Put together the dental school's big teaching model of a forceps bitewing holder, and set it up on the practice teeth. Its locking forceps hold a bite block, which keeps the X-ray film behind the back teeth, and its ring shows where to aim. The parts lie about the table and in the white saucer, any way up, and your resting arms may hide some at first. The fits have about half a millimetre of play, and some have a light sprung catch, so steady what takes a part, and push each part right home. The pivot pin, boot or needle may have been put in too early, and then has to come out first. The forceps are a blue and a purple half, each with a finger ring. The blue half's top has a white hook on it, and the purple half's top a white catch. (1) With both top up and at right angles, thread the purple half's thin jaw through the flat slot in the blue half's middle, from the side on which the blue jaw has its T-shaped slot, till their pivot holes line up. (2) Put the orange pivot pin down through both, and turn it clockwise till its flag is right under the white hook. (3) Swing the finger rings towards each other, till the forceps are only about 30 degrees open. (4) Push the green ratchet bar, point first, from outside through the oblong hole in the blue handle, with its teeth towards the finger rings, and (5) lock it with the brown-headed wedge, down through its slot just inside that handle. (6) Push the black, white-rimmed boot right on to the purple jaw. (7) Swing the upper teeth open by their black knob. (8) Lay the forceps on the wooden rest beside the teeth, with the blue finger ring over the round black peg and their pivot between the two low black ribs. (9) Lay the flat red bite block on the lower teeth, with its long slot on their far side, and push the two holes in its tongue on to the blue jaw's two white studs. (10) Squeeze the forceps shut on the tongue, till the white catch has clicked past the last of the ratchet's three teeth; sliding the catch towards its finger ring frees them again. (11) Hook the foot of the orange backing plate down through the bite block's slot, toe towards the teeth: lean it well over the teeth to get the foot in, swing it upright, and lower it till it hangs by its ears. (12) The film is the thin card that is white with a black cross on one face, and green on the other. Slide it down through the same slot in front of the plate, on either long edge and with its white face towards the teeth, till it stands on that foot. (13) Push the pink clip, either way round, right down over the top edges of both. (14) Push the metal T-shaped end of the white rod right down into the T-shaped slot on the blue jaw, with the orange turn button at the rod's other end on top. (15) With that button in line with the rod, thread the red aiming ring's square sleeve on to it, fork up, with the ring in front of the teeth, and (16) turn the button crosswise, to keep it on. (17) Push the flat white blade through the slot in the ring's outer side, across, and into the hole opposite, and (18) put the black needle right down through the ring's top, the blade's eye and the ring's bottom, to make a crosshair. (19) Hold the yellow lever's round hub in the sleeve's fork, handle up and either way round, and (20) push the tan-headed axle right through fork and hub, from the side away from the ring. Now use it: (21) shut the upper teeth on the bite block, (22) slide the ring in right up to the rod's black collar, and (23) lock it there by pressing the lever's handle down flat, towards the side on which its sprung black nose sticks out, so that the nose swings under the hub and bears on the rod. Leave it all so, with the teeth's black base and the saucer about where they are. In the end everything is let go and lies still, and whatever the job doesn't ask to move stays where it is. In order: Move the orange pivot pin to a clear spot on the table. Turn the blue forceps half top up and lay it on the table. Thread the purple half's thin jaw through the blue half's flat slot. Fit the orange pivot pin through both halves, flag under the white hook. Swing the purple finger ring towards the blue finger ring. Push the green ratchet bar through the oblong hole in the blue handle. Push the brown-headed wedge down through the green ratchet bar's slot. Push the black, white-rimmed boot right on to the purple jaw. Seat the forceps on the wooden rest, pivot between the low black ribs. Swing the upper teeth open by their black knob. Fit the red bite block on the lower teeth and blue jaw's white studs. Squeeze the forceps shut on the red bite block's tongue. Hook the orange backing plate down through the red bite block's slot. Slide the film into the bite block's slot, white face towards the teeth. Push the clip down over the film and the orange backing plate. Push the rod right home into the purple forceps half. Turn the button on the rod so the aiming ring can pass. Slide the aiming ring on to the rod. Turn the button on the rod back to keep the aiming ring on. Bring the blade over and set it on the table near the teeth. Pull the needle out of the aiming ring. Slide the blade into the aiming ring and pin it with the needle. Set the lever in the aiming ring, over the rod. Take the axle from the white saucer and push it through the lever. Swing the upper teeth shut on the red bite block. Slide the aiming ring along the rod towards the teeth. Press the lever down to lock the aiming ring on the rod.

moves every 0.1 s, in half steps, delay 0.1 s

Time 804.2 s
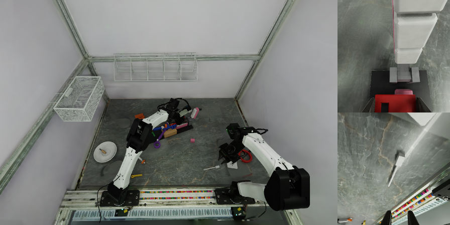C551 R575690316472595487549503413019 L526701400564571528534507406047

L503498495
L503498495
L502498497
L502498497
L502498497
L502498497
L502498497
L502498497
L502498497
hold
